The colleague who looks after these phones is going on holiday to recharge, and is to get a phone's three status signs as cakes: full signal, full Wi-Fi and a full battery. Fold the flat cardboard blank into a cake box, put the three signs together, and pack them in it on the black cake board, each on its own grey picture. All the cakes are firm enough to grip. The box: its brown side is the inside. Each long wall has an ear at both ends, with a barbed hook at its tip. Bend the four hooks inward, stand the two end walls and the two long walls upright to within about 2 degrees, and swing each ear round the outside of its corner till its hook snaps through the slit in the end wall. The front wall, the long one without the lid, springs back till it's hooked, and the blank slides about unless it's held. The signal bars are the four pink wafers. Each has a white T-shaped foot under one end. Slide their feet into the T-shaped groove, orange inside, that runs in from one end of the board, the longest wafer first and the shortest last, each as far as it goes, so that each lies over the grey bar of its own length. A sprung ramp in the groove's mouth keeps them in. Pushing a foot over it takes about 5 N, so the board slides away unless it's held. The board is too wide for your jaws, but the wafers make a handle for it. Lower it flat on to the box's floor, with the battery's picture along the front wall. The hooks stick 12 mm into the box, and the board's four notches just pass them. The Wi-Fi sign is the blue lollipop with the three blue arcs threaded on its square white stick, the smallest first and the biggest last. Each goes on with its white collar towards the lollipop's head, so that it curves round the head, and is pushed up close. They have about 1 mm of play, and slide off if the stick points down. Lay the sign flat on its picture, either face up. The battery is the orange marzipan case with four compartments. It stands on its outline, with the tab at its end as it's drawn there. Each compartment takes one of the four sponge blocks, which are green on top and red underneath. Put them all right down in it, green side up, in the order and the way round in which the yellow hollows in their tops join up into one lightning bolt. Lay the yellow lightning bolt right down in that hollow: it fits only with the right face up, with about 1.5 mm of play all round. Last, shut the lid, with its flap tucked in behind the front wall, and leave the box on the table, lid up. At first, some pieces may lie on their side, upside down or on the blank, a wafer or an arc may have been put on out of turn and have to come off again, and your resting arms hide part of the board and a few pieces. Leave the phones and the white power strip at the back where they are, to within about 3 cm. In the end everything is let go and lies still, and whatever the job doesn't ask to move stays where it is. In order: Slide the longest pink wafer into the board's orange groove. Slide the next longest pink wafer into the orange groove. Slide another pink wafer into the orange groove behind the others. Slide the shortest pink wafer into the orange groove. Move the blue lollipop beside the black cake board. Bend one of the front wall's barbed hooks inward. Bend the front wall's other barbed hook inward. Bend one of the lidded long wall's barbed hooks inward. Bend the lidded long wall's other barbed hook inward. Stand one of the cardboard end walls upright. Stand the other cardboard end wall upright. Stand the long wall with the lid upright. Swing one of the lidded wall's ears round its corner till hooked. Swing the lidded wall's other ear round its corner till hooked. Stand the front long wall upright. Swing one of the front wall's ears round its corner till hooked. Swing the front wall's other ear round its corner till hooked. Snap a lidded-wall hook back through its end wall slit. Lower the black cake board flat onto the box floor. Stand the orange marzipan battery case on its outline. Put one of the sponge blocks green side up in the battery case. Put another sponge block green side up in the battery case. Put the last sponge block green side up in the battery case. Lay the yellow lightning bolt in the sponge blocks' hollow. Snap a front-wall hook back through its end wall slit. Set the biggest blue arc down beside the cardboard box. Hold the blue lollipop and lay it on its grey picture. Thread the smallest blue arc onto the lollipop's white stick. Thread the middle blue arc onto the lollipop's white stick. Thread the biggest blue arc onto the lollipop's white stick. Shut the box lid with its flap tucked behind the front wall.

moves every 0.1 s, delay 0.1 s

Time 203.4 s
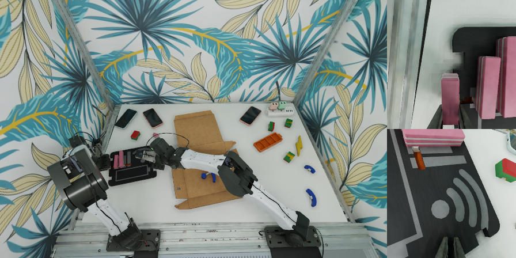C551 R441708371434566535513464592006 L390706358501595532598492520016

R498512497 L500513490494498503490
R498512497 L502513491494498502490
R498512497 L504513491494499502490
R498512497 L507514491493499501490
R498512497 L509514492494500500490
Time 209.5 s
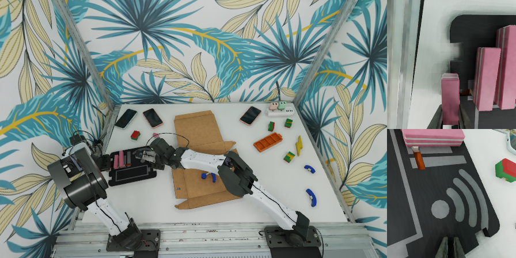C551 R441708371434566535513464592006 L391706356503597525597492521016

R498512497 L481490506503499506490
R498512497 L482490507503500506490
R498512497 L484489508504500506490
R498512497 L484489508504500506490
R498512498 L484490508504500506490
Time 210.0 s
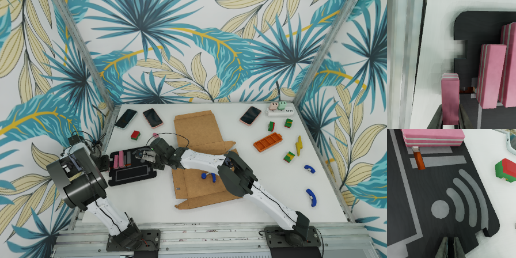C551 R441708371434566535513464592006 L390706355503597524597492521016

R498512497 L484490508504499506490
R498512497 L485490509504499506490
R498512497 L489490510505500504490
R498512497 L494491510505501503490
R498512497 L497493507504501502490
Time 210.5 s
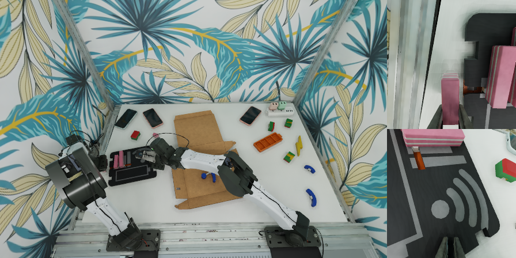C551 R441708371434566535513464592006 L387705355499597523597495522016

R498512498 L499495505
R498513497 L500496504
R498512497 L500496503
R498512497 L501496502
R498512497 L501496501
